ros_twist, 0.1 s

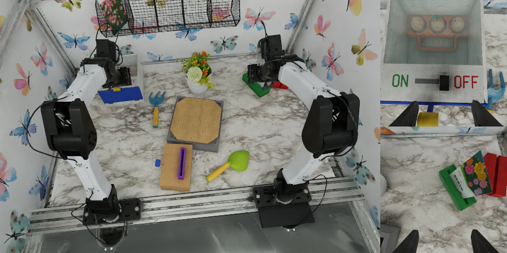R 434 -293 184, 60 -7 -80, -7 -100 4, 65. L 487 267 168, 54 3 -84, 4 -100 -1, 66. Camera -170 22 860, 51 -3 -86, -9 -100 -3

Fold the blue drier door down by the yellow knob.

right_twist: {linear: {x: 0.000, y: 0.000, z: 0.000}, angular: {x: 0.00, y: 0.00, z: 0.00}}
right_gripper: {position: 0.065}
left_twist: {linear: {x: -0.042, y: 0.020, z: 0.006}, angular: {x: 0.01, y: 0.03, z: 0.00}}
left_gripper: {position: 0.065}
